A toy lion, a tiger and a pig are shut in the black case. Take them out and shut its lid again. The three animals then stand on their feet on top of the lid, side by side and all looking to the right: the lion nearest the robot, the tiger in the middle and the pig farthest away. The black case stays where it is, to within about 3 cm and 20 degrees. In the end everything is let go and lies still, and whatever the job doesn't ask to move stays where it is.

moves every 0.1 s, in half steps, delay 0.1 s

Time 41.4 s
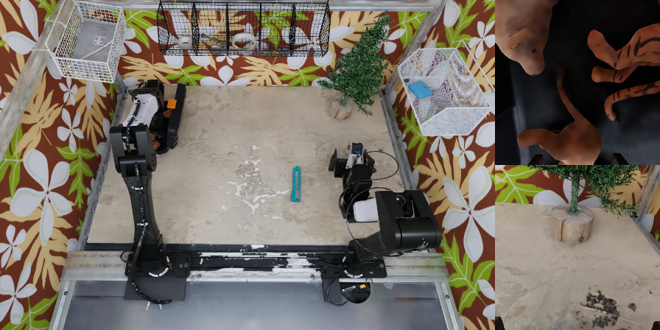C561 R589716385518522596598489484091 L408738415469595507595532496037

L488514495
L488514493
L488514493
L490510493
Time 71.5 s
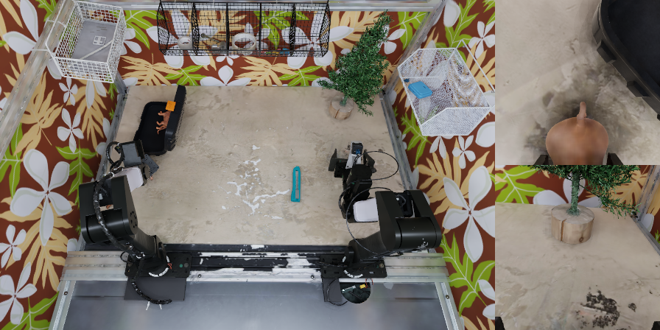C561 R589717385518522596598489484091 L405737379474581552575482564032

L494506496
L494506496
L496506496
L496504498
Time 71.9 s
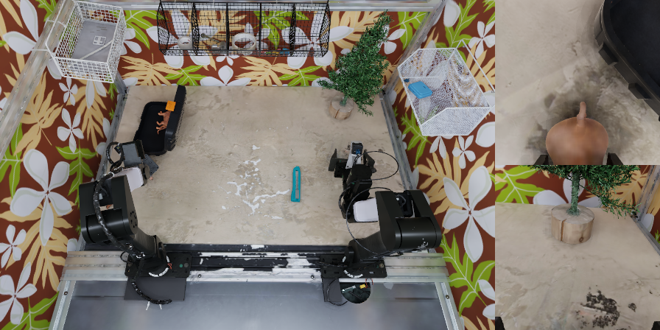C561 R589717385518522596598489484091 L404738379473581552574483565032

hold
hold
hold
hold
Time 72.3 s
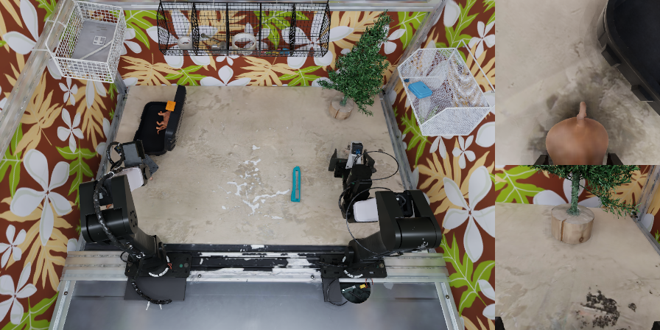C561 R589717385518522596598489484091 L404738379472581552574484565032

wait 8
L502502498500502500526
L502502498500502500526
L502502498500502500520
hold
